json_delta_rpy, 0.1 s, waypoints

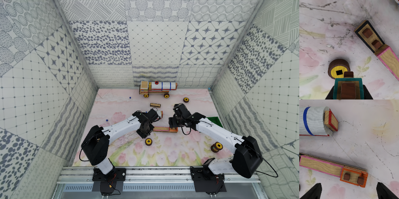R 298 -125 133, 45 17 -88, 17 -98 -10, 75. L 230 72 96, 11 -11 -99, 68 -72 15, 31. Camera -112 59 894, 63 -1 -78, -1 -100 0

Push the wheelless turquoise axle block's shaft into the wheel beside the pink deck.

{"right": {"position": {"x": 0.1, "y": 0.0, "z": -0.6}, "rotation": {"roll": -0.1, "pitch": 0.0, "yaw": -0.1}, "grip": 0.87}, "left": {"position": {"x": -20.8, "y": -6.6, "z": -3.6}, "rotation": {"roll": -3.5, "pitch": 10.6, "yaw": 1.6}, "grip": 0.00}}
